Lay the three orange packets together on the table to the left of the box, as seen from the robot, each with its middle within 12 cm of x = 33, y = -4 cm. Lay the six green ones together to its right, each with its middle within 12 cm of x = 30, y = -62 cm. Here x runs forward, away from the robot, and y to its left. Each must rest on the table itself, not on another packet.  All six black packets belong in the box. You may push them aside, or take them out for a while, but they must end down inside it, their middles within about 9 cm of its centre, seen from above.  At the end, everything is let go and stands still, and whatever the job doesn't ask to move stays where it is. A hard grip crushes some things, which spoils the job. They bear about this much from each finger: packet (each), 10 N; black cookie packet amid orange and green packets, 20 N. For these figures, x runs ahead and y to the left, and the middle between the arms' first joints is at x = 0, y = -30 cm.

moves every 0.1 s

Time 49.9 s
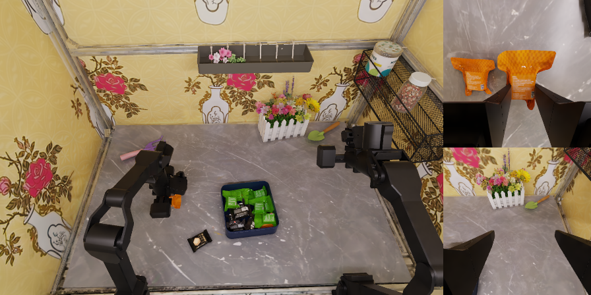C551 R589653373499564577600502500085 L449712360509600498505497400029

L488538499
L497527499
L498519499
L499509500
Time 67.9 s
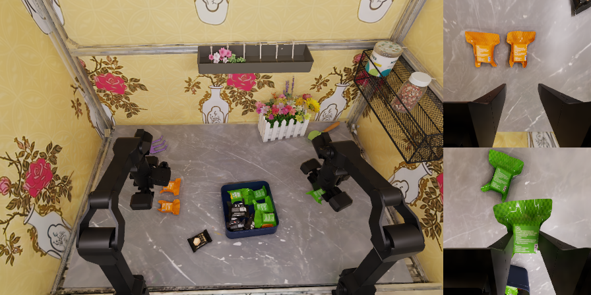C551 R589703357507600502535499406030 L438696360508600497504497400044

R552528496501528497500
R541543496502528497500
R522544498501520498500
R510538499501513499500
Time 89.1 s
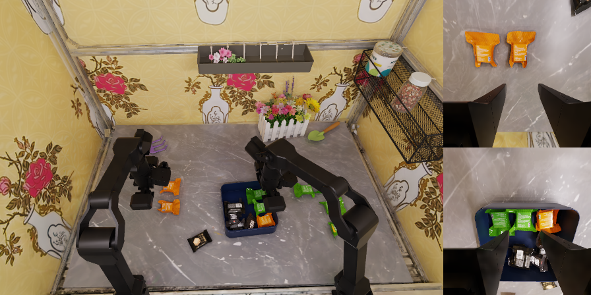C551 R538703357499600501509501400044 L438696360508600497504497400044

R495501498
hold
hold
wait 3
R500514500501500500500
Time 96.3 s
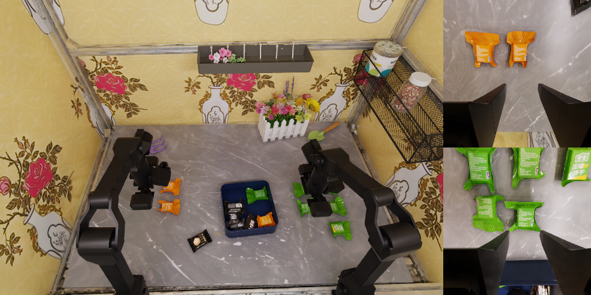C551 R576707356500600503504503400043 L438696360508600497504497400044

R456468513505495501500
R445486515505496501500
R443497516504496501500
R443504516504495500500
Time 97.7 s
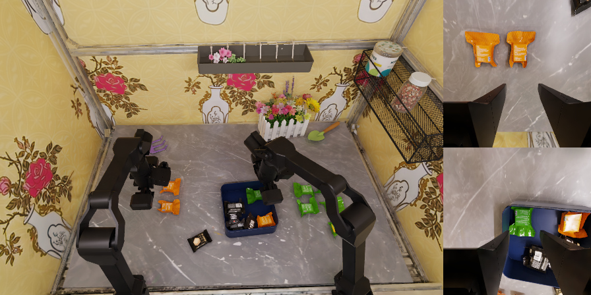C551 R537704368498599514514514402043 L438696360508600497504497400044

R498527503498500496500
R498538504498500495500
R499541505499500496500
R500532503
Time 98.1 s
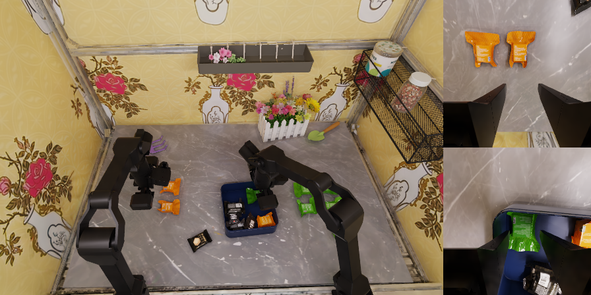C551 R537718369503599512516511402043 L438696360508600497504497400044

R501521501
R500513502
R501514501
R501509501
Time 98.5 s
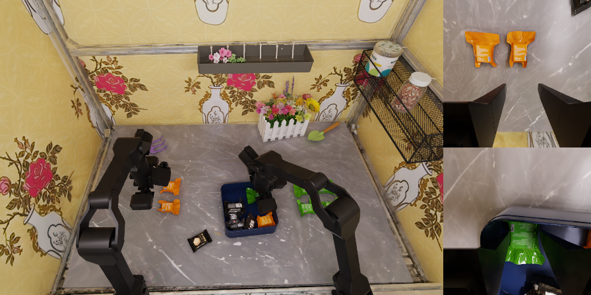C551 R537724370503599512515511402043 L438696360508600497504497400044

R500503501
hold
hold
hold
R500500500500500500485
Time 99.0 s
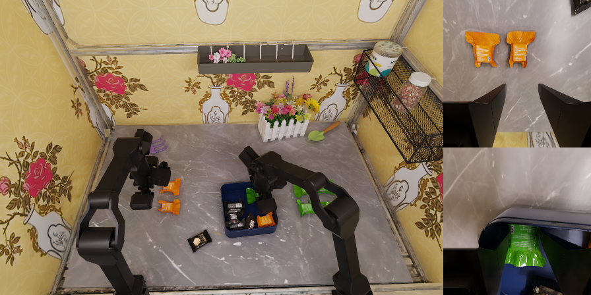C551 R537724370503599512515511402038 L438696360508600497504497400044

R500500500500500501485
R500500499500500501494
hold
hold
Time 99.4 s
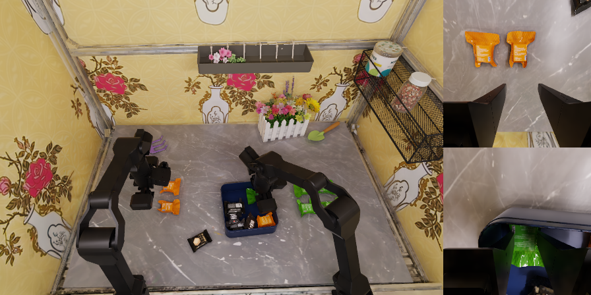C551 R537724370503599512515512402028 L438696360508600497504497400044

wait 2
R500495499
R500490499
R499484499
R499481498
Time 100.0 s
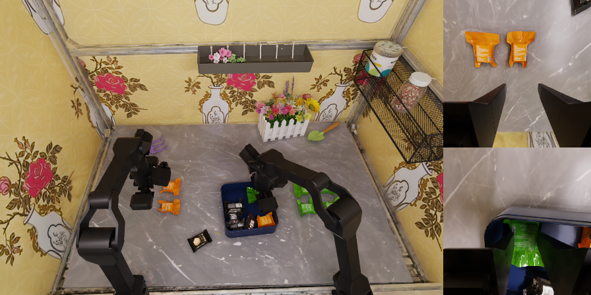C551 R537720369503599512515511402028 L438696360508600497504497400044

R498470498
R499462497
R497461497
R499467497
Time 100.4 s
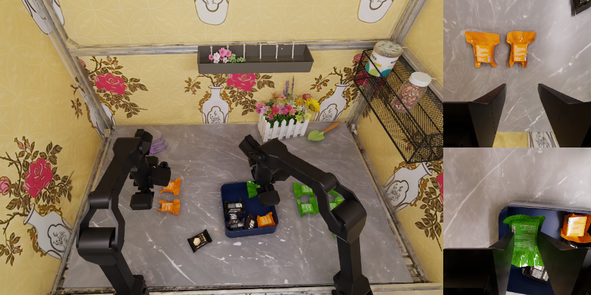C551 R537707368503599512516511402028 L438696360508600497504497400044

R498482498
R499493500
hold
hold
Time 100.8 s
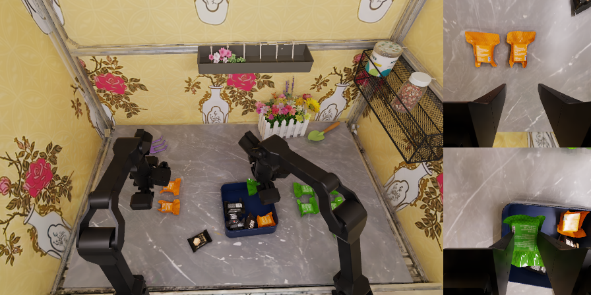C551 R536703368503599512516511402028 L438696360508600497504497400044

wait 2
R512500491499501499500
R524500483498502499500
R541501471497503499500
R550500465497504500500
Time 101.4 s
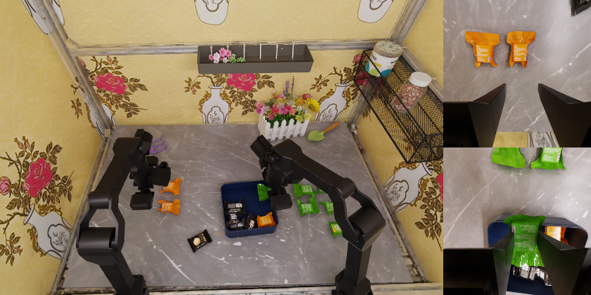C551 R548703360504599509512509401028 L438696360508600497504497400044

R555500462497504500500
R555501461497504499500
R555504461497504499500
R554507462497505500500
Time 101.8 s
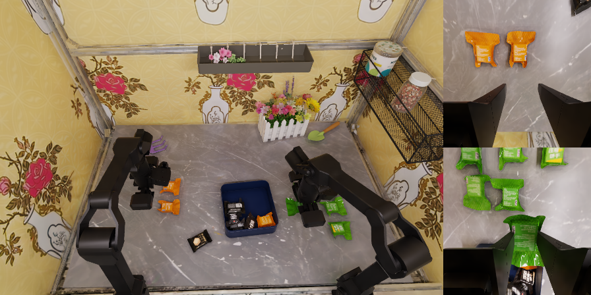C551 R570703344506600505506505400028 L438696360508600497504497400044

R546525467496504500500
R538541473497504500500
R523545483498503499500
R510541492498502500500
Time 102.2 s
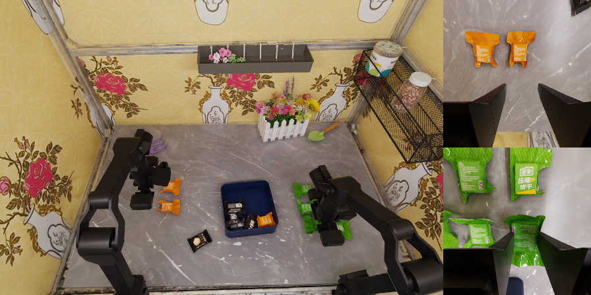C551 R583717335506600501501501400028 L438696360508600497504497400044

R502529498
R501520499
R500509500
R499504499
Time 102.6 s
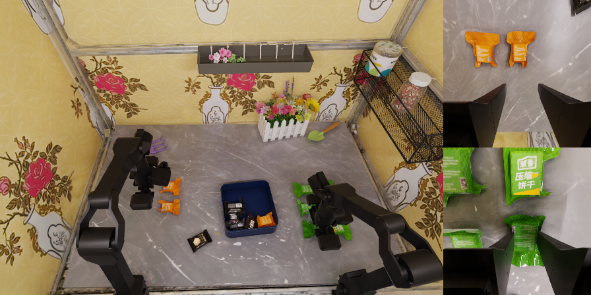C551 R584724334505600500500500400028 L438696360508600497504497400044

hold
hold
hold
hold
R500499500501500500516
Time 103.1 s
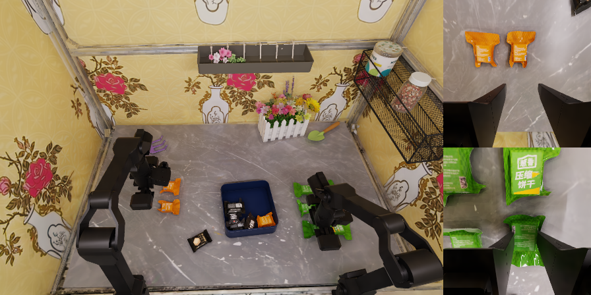C551 R584724334505600500501500400032 L438696360508600497504497400044

R500498500500500500516
R500499500500500500508
hold
hold
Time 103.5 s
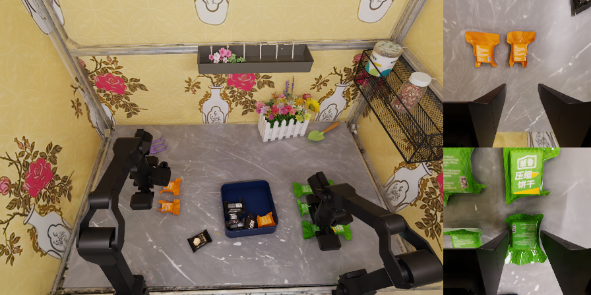C551 R584724334505600500501500400044 L438696360508600497504497400044

hold
hold
R500486500 L516501498
R500473500 L532502495500498500500
R506455504 L553503492499496500500
